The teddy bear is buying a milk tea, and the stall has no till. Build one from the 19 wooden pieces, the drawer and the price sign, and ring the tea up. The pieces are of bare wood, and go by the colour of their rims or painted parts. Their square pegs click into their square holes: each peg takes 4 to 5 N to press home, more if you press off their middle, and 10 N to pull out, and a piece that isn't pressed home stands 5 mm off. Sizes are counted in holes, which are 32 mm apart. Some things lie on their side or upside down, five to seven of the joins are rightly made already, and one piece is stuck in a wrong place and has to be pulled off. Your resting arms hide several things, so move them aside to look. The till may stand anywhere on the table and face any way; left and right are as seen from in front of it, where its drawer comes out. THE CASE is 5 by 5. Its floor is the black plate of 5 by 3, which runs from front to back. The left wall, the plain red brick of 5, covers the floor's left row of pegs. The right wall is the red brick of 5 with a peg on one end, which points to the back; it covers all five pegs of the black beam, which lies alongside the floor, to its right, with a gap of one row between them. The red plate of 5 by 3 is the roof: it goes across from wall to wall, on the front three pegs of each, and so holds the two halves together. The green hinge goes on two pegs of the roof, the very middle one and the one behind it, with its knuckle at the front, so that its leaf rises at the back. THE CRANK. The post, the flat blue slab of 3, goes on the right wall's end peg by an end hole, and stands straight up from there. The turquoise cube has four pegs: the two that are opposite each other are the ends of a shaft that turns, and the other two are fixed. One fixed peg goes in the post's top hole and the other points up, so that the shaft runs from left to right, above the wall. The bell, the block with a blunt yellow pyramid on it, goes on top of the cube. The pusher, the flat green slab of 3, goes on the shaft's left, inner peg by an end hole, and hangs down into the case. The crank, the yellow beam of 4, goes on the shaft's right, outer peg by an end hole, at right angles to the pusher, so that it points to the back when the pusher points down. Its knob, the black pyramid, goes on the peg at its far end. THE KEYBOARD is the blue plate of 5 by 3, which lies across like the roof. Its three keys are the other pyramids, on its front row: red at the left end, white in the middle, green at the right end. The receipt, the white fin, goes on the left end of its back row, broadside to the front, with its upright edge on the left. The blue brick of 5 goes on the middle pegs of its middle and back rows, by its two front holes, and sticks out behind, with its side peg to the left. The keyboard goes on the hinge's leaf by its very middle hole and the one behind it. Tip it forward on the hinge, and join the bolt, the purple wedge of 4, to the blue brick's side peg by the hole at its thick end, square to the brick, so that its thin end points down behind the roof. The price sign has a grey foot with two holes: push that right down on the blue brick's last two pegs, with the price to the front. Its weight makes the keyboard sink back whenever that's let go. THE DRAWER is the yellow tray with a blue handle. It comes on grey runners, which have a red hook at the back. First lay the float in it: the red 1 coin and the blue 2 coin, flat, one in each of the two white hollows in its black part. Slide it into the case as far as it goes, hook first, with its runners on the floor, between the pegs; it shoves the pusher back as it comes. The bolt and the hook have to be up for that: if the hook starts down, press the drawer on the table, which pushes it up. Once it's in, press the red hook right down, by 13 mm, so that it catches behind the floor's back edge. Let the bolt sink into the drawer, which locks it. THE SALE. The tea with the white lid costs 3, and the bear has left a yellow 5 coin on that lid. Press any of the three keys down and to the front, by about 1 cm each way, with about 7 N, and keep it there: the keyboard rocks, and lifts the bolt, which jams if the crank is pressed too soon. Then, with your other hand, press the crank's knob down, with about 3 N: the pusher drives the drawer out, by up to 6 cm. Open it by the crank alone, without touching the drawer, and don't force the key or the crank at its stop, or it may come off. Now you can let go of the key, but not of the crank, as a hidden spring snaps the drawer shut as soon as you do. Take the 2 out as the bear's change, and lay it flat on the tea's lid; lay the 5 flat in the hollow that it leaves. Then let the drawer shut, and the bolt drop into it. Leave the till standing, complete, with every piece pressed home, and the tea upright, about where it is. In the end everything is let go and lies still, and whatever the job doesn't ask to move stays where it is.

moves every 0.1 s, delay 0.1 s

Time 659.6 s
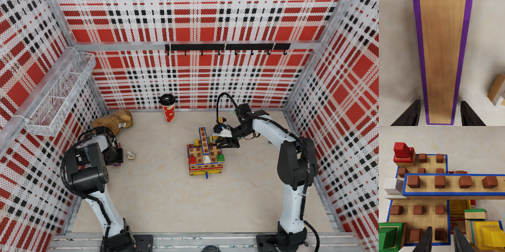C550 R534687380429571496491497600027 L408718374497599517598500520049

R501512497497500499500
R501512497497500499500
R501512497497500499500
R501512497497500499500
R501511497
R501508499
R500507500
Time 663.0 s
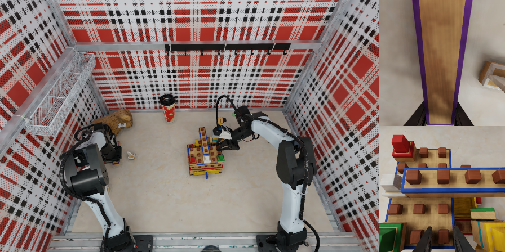C550 R534690379430571494491500600027 L409711373498599514599500516031

L521455484500525501490
L523463482500528501490
L525472482500529500490
L525478481501529500490
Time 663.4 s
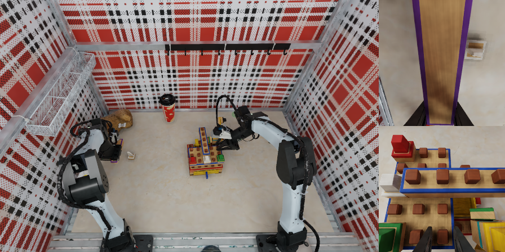C550 R534690379430571494491499600027 L412700369499599513600502495031

L526484478500530499490
L526486478500530499490
L525487479501530498490
L525487480502530498490
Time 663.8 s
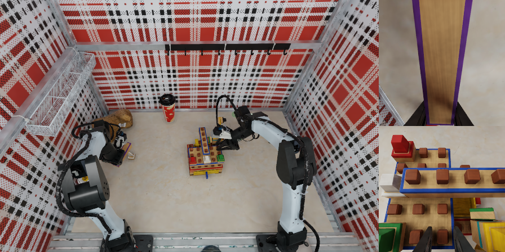C550 R534690379430571494491499600027 L418698362502599510595501468031

L525489479502530498490
L525490479503531498490
L525492479503531497490
L524493479503530497490
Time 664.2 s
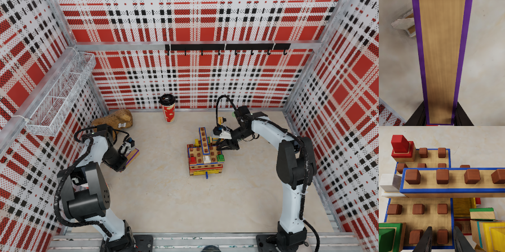C550 R534690379430571494491499600027 L424698356505600508582501443031

L524496480503530497490
L524498479503530496490
L524505479503530496490
L523510480504530496490
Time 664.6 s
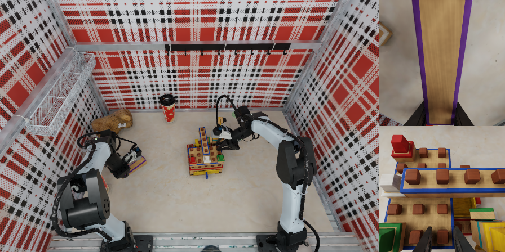C550 R534690379430571494491499600027 L430701347509599505561498420031

L520517486505525496490
L515518493505520496490
L512515500506515497490
L510512504507512497490
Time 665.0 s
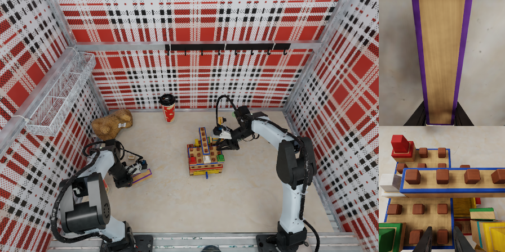C550 R534690379430571494491499600027 L433708341512599502543496410031

L510509504506509497490
L509508504504506497490
L508506504504504497490
L508506504503502497490
